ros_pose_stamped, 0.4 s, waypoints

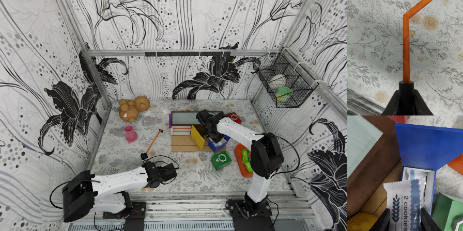R 352 -182 121, 32 -33 -89, -80 -60 -7, 40. L 147 189 79, 44 22 -87, 41 -91 -2, 17. Camera -146 69 908, 64 -1 -77, -2 -100 0
right_pose: {position: {x: 0.3519, y: -0.1816, z: 0.1207}, orientation: {x: 0.866, y: -0.440, z: 0.226, w: 0.077}}
right_gripper: {position: 0.0402}
left_pose: {position: {x: 0.1473, y: 0.1889, z: 0.0793}, orientation: {x: -0.946, y: -0.200, z: -0.247, w: 0.062}}
left_gripper: {position: 0.0166}

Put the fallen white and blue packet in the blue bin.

right_pose: {position: {x: 0.3496, y: -0.2016, z: 0.0987}, orientation: {x: 0.843, y: -0.476, z: 0.220, w: 0.121}}
right_gripper: {position: 0.0381}
left_pose: {position: {x: 0.1474, y: 0.1887, z: 0.0793}, orientation: {x: -0.947, y: -0.199, z: -0.245, w: 0.062}}
left_gripper: {position: 0.0000}
